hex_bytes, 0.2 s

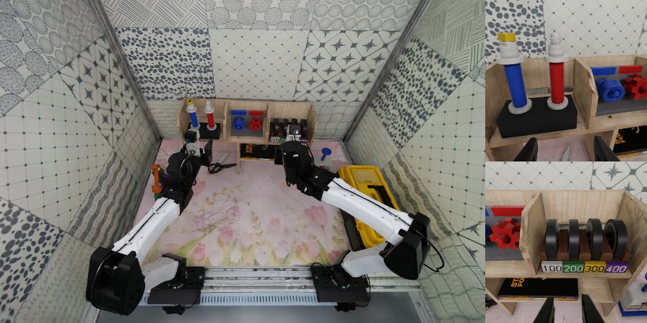R 173 541 513, 5 28 96, 100 0 -5, 25. L -141 541 525, 22 -1 98, 98 0 -22, 50. Camera 881, 1 78 62, 100 -1 0

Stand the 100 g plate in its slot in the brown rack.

done
